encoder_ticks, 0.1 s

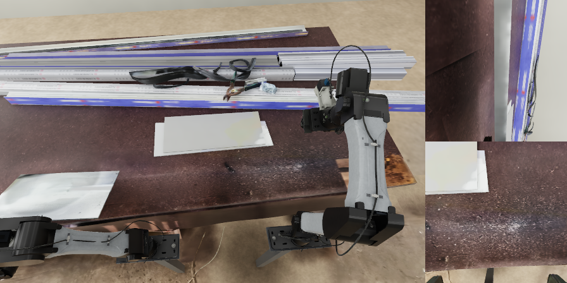R joints -13 75 91 -78 -6 -11, 281 -305 369, 48 0 -88, 0 -100 0, 76. L joints 96 128 82 -58 65 15, 117 634 138, 91 -1 -41, 41 0 91, 4. Camera -142 37 970, 53 -3 -84, -7 -100 -1
1899,2899,3081,1162,1977,1921,76,3136,3499,2980,1389,2791,2217,4

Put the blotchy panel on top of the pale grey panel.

1899,2899,3081,1162,1977,1921,76,3126,3469,2966,1388,2822,2197,0
